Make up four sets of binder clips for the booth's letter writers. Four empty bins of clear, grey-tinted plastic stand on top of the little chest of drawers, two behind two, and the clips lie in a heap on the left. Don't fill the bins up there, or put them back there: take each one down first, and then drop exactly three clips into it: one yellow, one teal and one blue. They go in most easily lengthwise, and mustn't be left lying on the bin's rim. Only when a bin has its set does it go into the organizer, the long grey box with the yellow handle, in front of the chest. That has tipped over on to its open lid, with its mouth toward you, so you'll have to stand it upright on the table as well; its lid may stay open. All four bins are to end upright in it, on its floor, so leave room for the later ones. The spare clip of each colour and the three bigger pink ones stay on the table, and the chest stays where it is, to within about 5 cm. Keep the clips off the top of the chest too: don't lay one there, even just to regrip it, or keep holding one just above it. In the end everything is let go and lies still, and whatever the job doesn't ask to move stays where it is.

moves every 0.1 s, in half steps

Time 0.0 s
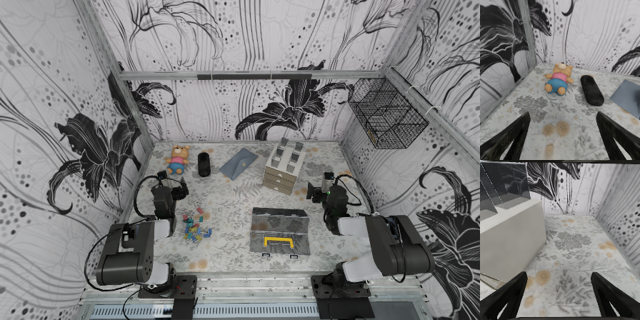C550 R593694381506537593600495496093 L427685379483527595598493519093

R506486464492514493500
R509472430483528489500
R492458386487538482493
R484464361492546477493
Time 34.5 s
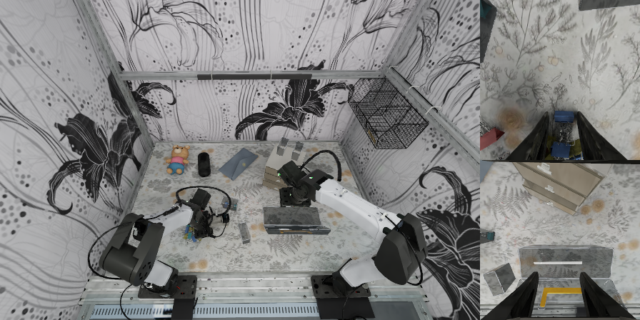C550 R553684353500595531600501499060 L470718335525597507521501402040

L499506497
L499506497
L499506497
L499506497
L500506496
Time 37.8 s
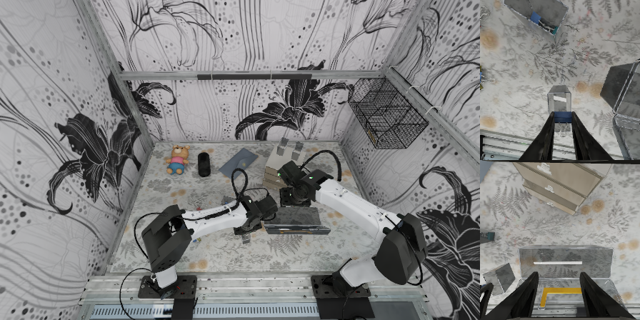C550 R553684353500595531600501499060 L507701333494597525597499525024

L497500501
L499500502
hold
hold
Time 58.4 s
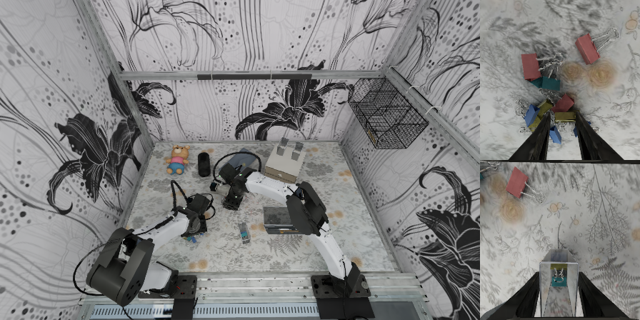C550 R491713365471595508528501596051 L454716337489596525596504526036

R500496504501502498491 L500520496495504502500
R504496500499502497480 L500520496495504502500
R509500496498502495485 L500520496495504502500
R505452503504502500492 L500520496495504502500
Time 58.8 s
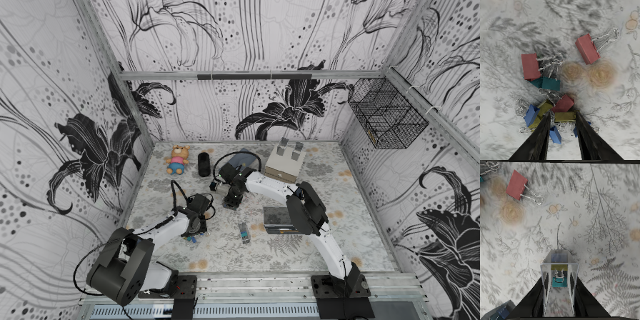C550 R491712365471595508529501596033 L454716337489596525596504526036

R500402512510504506500 L500520496495504502500
R544378504514522512500 L499520497495504502500
R587362496516540516500 L498520495495504502500
R637366480514558517500 L495520488491504504482
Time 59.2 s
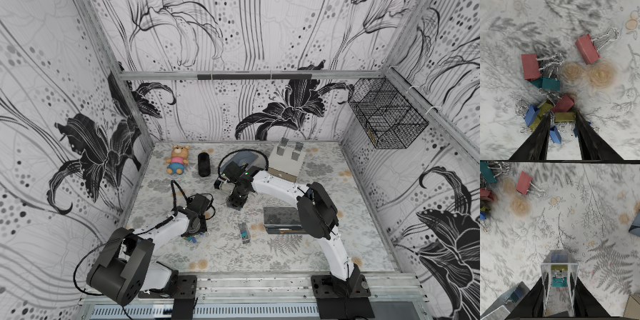C550 R496705362471595510534500594032 L454716337489596525596504526036

R653372491517570519500 L492520482488504505482
R660394495517578519500 L493486480487504507491
R663412490515582518500 L495450481489504508493
R663430483515584518500 L545430481491502509493
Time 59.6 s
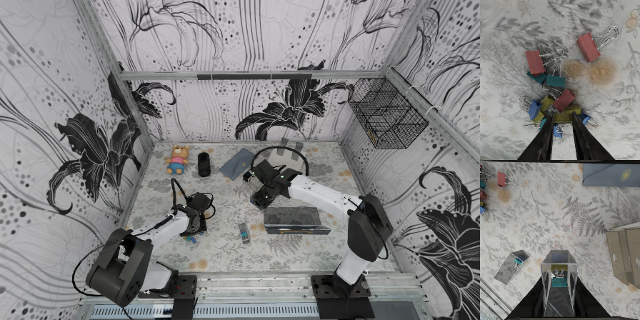C550 R525689356472593526568500573032 L454712336488596524596506526026

R664440481517586519500 L596422487494500506493
R665458479520586518500 L641440480495498502490
R666474478518586517500 L648460472493490501490
R663490474516580516500 L646468471493482501490
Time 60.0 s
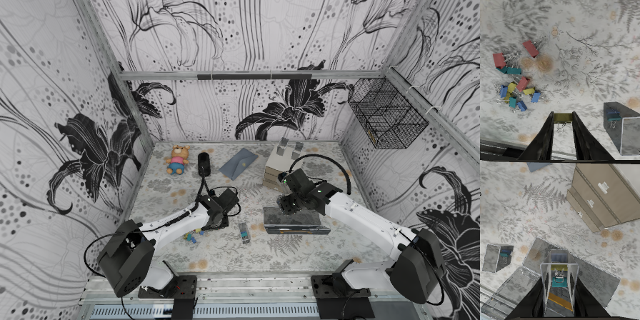C550 R551685350480589540592503539032 L480701336492596527598503519026

R659496474516576516500 L649466475494480499490
R645502482517564514500 L642474483498480495504
R631506491518554512500 L631486486499482493500
R588522503513536505500 L570520486497486498490
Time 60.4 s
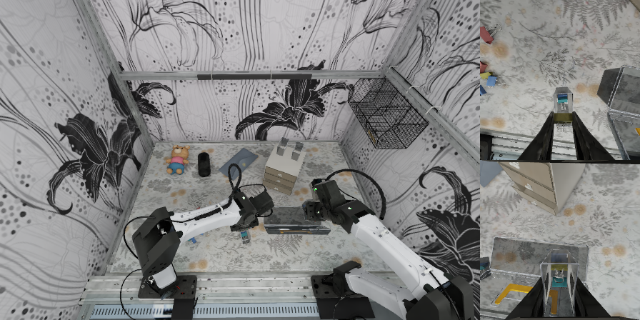C550 R575688345491586549600507505032 L507696335498596528597496522026

R547536510506520501500 L519546486494488503490
R515526510504506500500 L484544487493490508490
R509510509505504498500 L481534489492494510504
R506492510509502500500 L487524495493496508500
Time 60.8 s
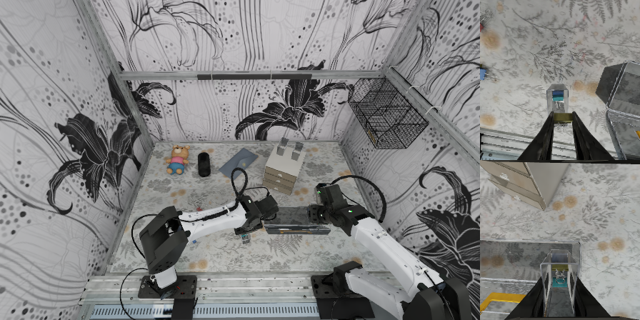C550 R578693345494588548600507501032 L508698333496596527596497526026

R506490510509502500500 L491520495496498507490
R507490508507502499500 L491520495496498507490
R507490508507502499500 L491520495496500507490
R507490508507502499500 L491520495496500507504
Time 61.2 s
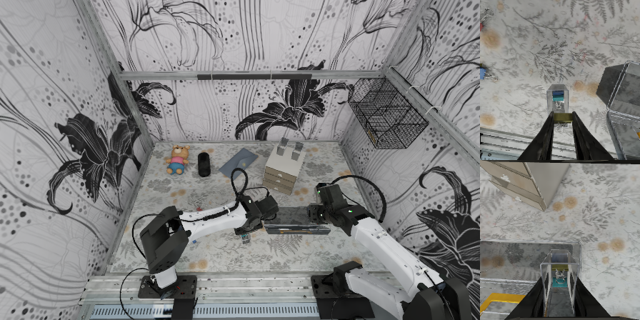C550 R578693345494587548600507501032 L508699333495596526596497527026

R507490508507502499500 L491518495496500507500
R505490507507502499500 L493512496497500505490
R504492505507502499500 L495506497
R503494504 L497502498
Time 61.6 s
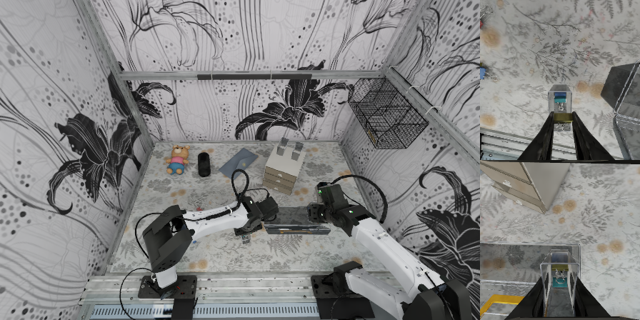C550 R578692346493586550600507500032 L507701333493597525596500527026

R503498502 L497500498499500502504
hold
L498500499499500502490
hold
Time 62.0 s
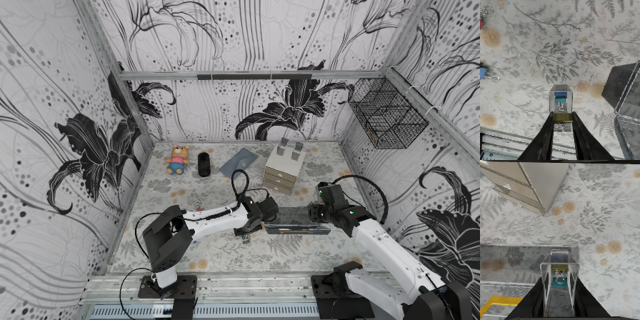C550 R578692346494586551600507500032 L507701332493597525596500527026

hold
L500500500500500500504
hold
L502498501500500500490
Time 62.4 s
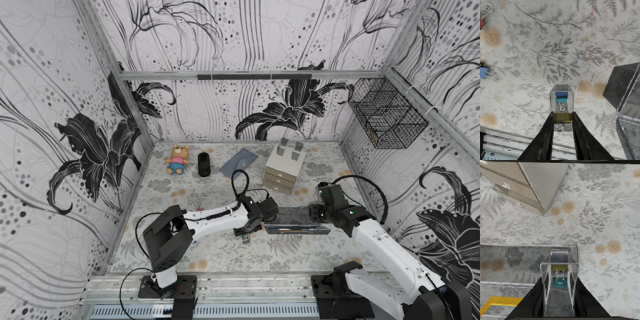C550 R579692346494586551600507500032 L507701332492597525596501527026

R496518500492500498500 L498498499500500500514
R492538502486500497500 L496498500498500499512
R492556507480500496500 L461476496499482497508
R489564508477500496500 L427456491500464496500
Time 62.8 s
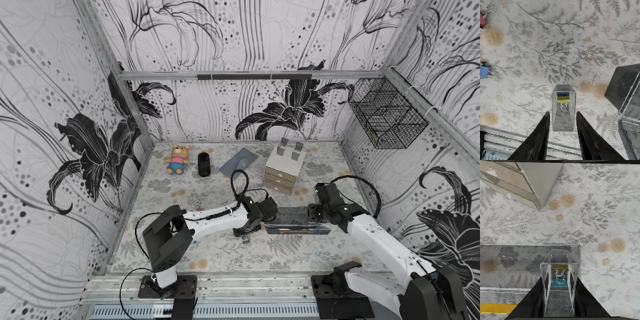C550 R579698347497589545600504499032 L504701332491597524595502530038

R489562508480500496500 L376466493501424489500
R489558508481500496500 L347484495504390484500
R491550504484500496500 L331512500504368484500
R494544503486500497500 L336530503504358484500
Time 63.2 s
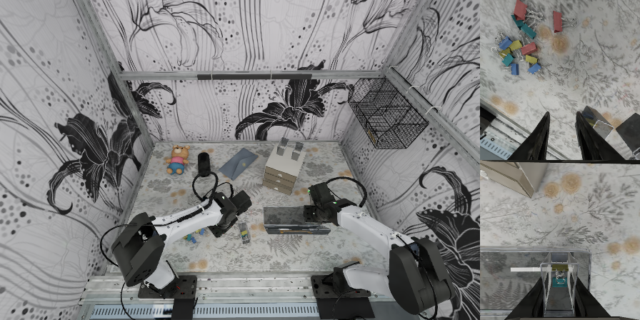C550 R578706348499593536600501499032 L483699332485597520573497568038

R496534500489500499500 L369548509506378485500
R497530498489500499500 L402562516508400486500
R496520495492500498500 L455562516506440490500
R497514494494500499500 L490556515505468491500
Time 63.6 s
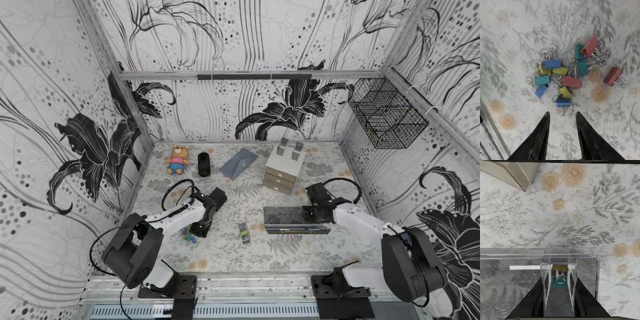C550 R578710348500595532600500498032 L460709333475596509523496597038

R497508494 L509534509502488492500
R498506492 L507516499501494494500
R498508492 L508504498501498494500
R498508492 L507502495498498495500
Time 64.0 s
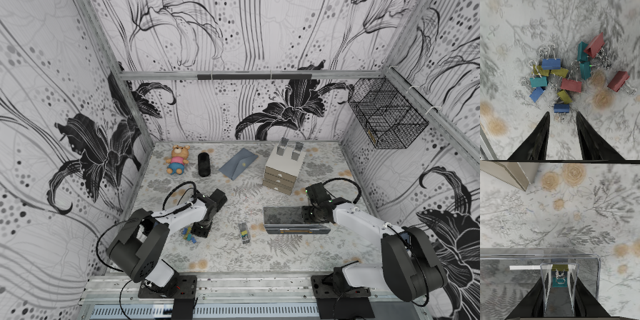C550 R578711348500595532600500498032 L461712334475596509520496598038

R502508485491500500513 L505502496
R505508478488500498513 L506502497
R506464485490500497508 L507502495
R507420495496502495500 L507502495
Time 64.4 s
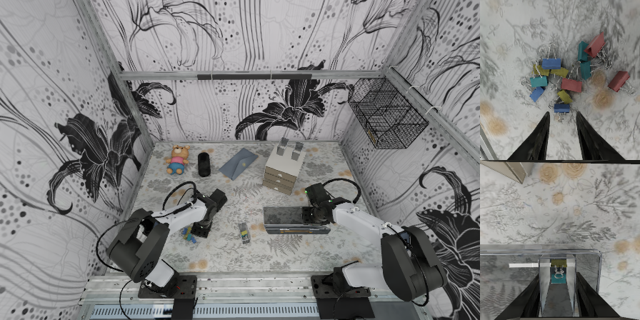C550 R578710346501596529600499498044 L461712334476597509520496598038

R500392525505506496500 L506502497
R495386545513510493500 L504502497
R487406557516514493500
R482424561514518492500
